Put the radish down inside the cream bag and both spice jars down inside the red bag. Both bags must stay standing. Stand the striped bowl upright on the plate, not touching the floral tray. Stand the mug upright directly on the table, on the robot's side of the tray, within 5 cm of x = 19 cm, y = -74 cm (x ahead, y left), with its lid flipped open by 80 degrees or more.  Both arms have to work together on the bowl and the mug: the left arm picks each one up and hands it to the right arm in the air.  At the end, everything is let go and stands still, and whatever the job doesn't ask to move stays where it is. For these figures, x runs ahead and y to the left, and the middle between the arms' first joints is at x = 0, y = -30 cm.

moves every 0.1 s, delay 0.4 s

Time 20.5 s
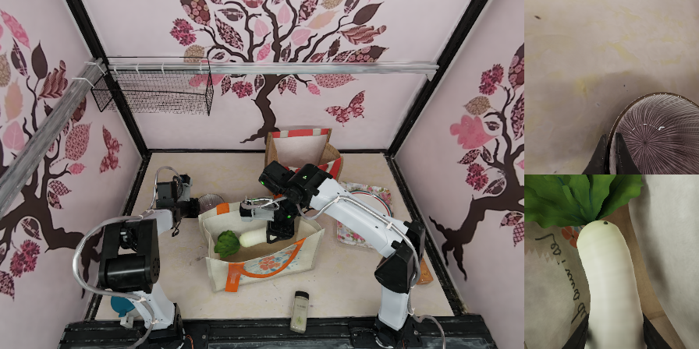C550 R509673339468594488506515599042 L441710388525571566597478488007

R502525497497499488490 L500503497
R502526499501499486490 L500503497
R503526501504499485490 L500503497
R506524502505500484490 L500503497
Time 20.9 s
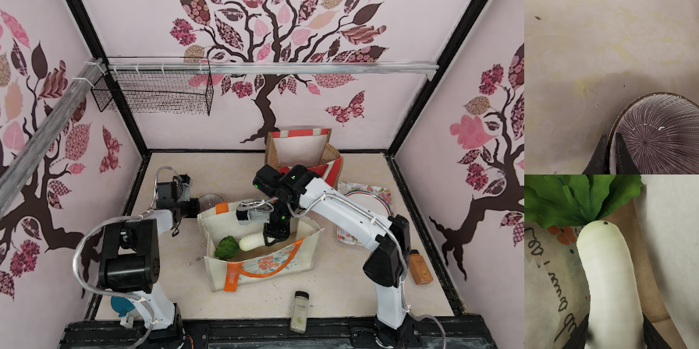C550 R508680340475595483507519598042 L441710388525571566597478488007

R508521503506501484490 L500503497
R509515503504501488490 L500502497
R510510501502502491490 L500503497
R510507500500502494514 L500494497
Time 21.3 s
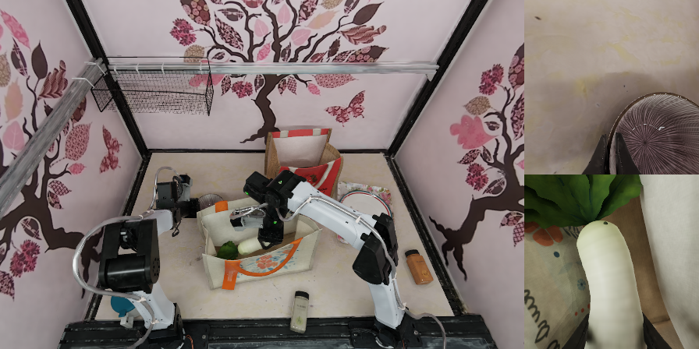C550 R506686340486598487506514599042 L441710388525570567597478488007

R509507499498501495513 L500486497
R508506498498501495509 L502475498
R507506497497501496500 L503465501
R506501496494501500500 L506453508503500499493
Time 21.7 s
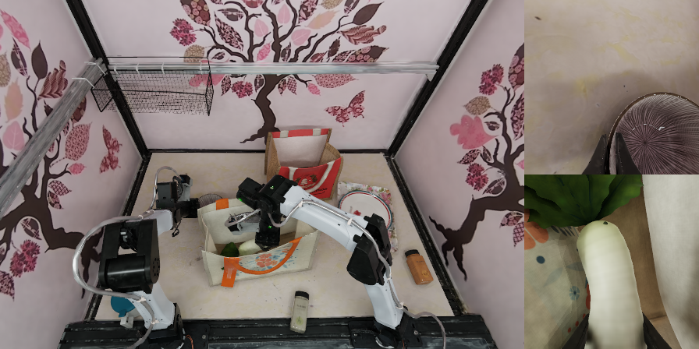C550 R506688341492599492507508599045 L441709388525570567597478488007

R505495495491501505500 L509440516508499499494
R505482491488500512500 L514428523512499499494
R504483491490500511500 L511433525515499498494
R505471489490499516500 L511432525515498497494
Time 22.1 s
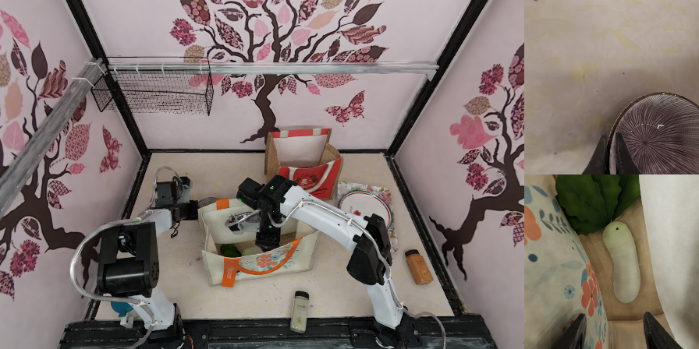C550 R507688341493600493508508599054 L442710382524577558597477490007

R504455488496498520500 L512433523514497497494
R505442488501498524500 L516427524514497497494
R504451492503499520500 L514432525516498497494
R502452493509500518500 L514429523516497496494
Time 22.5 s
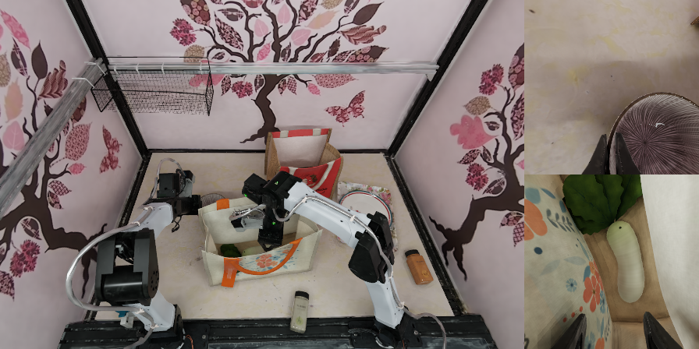C550 R508687341486598485510517598054 L445700383524577559597478489007

R500455495513501516500 L515430521515496496493
R499455497517505515500 L519424520516496495494
R498463501515505512500 L517430520517497495494
R497462502517507512500 L516428518517496495494
